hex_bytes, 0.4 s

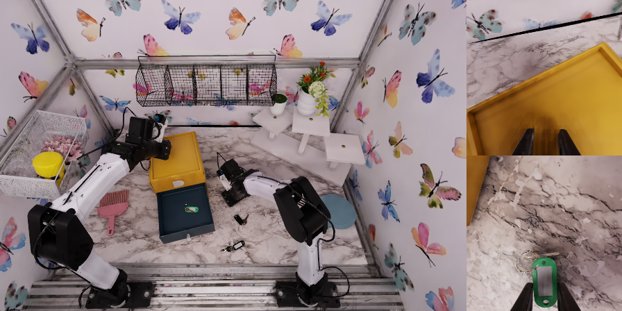R -7 868 459, -21 95 23, 80 3 60, 21. L -252 657 565, 17 69 70, 97 1 -25, 21. Camera 893, 0 78 62, 100 0 0

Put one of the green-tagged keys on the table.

8008078027E77FD7F976F800800800800800800C53
